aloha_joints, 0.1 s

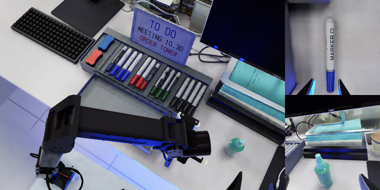R joints 12 1 1 -2 1 10, 241 -256 164, 98 19 -8, 18 -97 -17, 88. L joints -59 112 88 -56 -16 -56, 245 -24 74, 24 -2 -97, -4 -100 1, 28. Camera 25 -26 867, 38 21 -90, 48 -88 0
[-1.038, 1.952, 1.541, -0.982, -0.272, -0.980, 0.32, 0.206, 0.011, 0.019, -0.033, 0.026, 0.171, 1.00]

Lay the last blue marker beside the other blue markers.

[-1.054, 1.966, 1.559, -0.996, -0.283, -0.997, 0.33, 0.206, 0.011, 0.019, -0.033, 0.026, 0.171, 1.00]
